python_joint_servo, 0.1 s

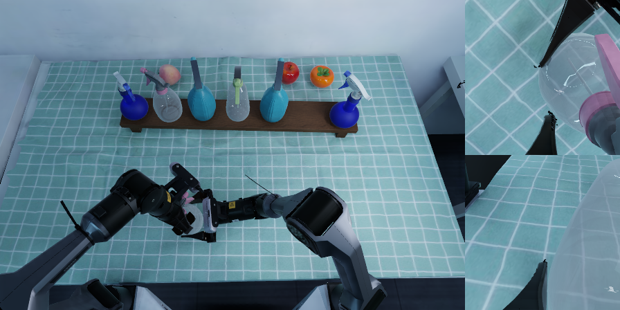R joints 43 126 -52 -58 -63 13, 205 123 52, -7 96 -28, 99 9 5, 82. L joints -37 79 -58 -4 67 6, 198 128 149, 7 -11 -99, -70 -71 3, 71. Camera 22 -18 857, 43 1 -90, -1 -100 -2
right.servo_j([0.743, 2.203, -0.910, -1.020, -1.100, 0.233])
right.gripper.move(0.082)
left.servo_j([-0.642, 1.373, -1.016, -0.070, 1.164, 0.111])
left.gripper.move(0.071)

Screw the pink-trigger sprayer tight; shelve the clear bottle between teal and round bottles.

right.servo_j([0.745, 2.200, -0.903, -1.018, -1.099, 0.229])
right.gripper.move(0.042)
left.servo_j([-0.642, 1.356, -1.028, -0.069, 1.184, 0.111])
left.gripper.move(0.072)
